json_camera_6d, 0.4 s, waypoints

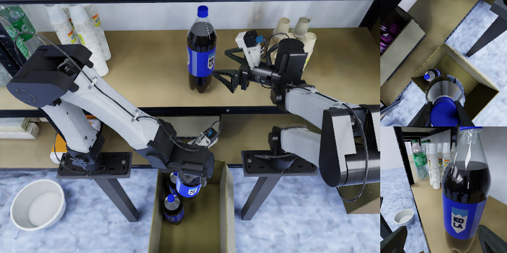R 92 -180 759, -89 -31 33, 45 -74 50, 91. L 12 101 781, 34 13 93, 65 68 -33, 28. Camera 1331, -1 -54 -84
{"right": {"position": [0.092, -0.180, 0.759], "rotation": [-0.091, -0.594, -0.800, 0.448, -0.741, 0.500], "gripper": 0.091}, "left": {"position": [0.012, 0.101, 0.781], "rotation": [0.678, -0.719, -0.149, 0.651, 0.682, -0.333], "gripper": 0.028}}

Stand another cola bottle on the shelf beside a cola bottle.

{"right": {"position": [0.087, -0.177, 0.759], "rotation": [-0.093, -0.594, -0.799, 0.454, -0.739, 0.497], "gripper": 0.092}, "left": {"position": [-0.025, -0.017, 0.699], "rotation": [0.578, -0.779, -0.244, 0.672, 0.624, -0.399], "gripper": 0.000}}
